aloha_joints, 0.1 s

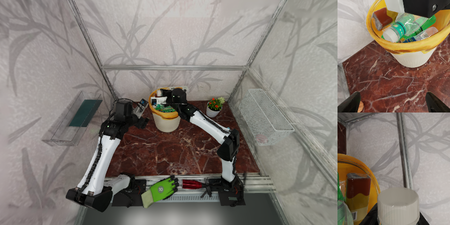R joints 43 115 113 -7 9 -77, 461 103 380, 81 57 -14, 23 -9 97, 37. L joints -14 67 83 -55 5 23, 308 213 342, 74 -27 -62, -51 -82 -25, 82. Camera -122 68 888, 64 -1 -77, -1 -100 1
[-0.241, 1.165, 1.454, -0.965, 0.080, 0.401, 0.89, 0.757, 2.002, 1.976, -0.119, 0.152, -1.339, 0.39]

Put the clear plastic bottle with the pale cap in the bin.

[-0.241, 1.165, 1.454, -0.965, 0.080, 0.401, 0.90, 0.750, 2.176, 2.204, -0.171, 0.052, -1.311, 0.34]
